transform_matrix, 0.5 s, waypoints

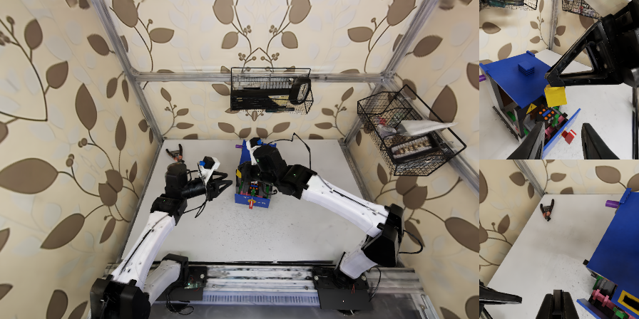R 315 70 296, 61 58 -54, 40 -81 -42, 7. L 272 126 282, 46 -86 -23, -85 -49 16, 37. Camera -127 70 889, 63 1 -78, 1 -100 -1
right matrix: 0.686 0.402 0.607 0.315 -0.038 -0.813 0.581 0.070 0.727 -0.422 -0.542 0.296; gripper: 0.007
left matrix: 0.250 -0.855 0.455 0.272 -0.125 -0.495 -0.860 0.126 0.960 0.159 -0.230 0.282; gripper: 0.037

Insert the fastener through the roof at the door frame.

right matrix: 0.917 0.114 0.381 0.308 -0.274 -0.515 0.813 0.014 0.289 -0.850 -0.441 0.311; gripper: 0.000
left matrix: -0.409 -0.855 0.319 0.262 -0.213 -0.250 -0.945 0.072 0.887 -0.455 -0.080 0.312; gripper: 0.031
